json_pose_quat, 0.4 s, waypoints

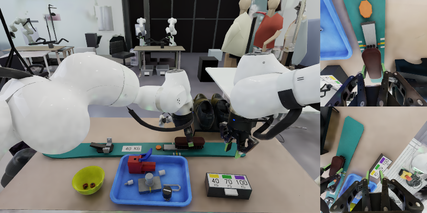R 385 -254 151, 1 0 -100, -85 -53 0, 32. L 554 -131 62, 0 -24 -97, 100 2 -1, 49. Camera -99 1 590, 88 1 -47, 1 -100 0
{"right": {"position": [0.385, -0.254, 0.151], "rotation": [0.001, -0.874, 0.485, -0.003], "gripper": 0.032}, "left": {"position": [0.554, -0.131, 0.062], "rotation": [0.085, 0.695, 0.709, -0.087], "gripper": 0.049}}

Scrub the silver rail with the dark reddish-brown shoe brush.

{"right": {"rotation": [0.002, -0.875, 0.485, -0.003]}, "left": {"position": [0.553, -0.112, 0.061], "rotation": [0.116, 0.691, 0.704, -0.116], "gripper": 0.008}}
